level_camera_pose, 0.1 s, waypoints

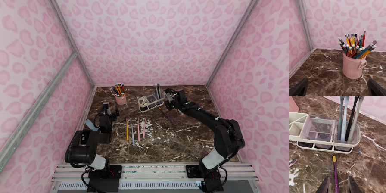R 161 733 539, -35 68 64, 85 -6 53, 29. L -265 731 501, -12 6 99, 99 2 12, 92. Camera 889, -1 77 63, 100 1 0
R540683385465568564585494553029 L434683375488506599599502512092

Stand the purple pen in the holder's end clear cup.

R545696377483594530582496558034
